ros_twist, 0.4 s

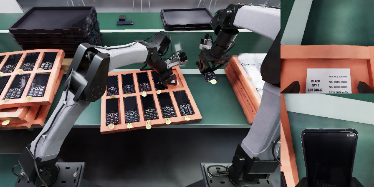R 410 -298 101, 7 1 -100, 17 -99 0, 55. L 418 -151 39, 10 -66 -75, -99 -15 1, 77. Camera -76 3 548, 61 1 -79, 0 -100 -1

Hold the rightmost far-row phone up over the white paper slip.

right_twist: {linear: {x: 0.000, y: 0.000, z: 0.000}, angular: {x: 0.00, y: 0.00, z: 0.00}}
right_gripper: {position: 0.045}
left_twist: {linear: {x: -0.014, y: 0.023, z: 0.104}, angular: {x: 0.03, y: 0.01, z: 0.01}}
left_gripper: {position: 0.078}
